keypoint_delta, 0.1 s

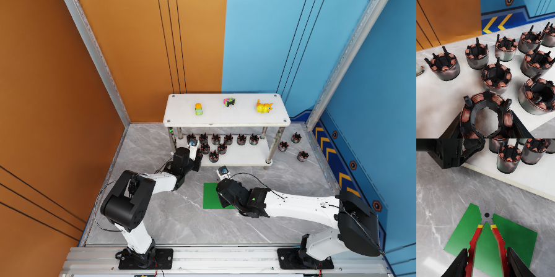R 63 755 373, -29 70 65, 90 -2 43, 46. L -58 768 559, 35 45 82, 92 1 -40, 50. Camera 874, 0 76 66, 100 0 0

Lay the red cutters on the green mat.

R475511492554487549558490502 L498525500459498519534500485
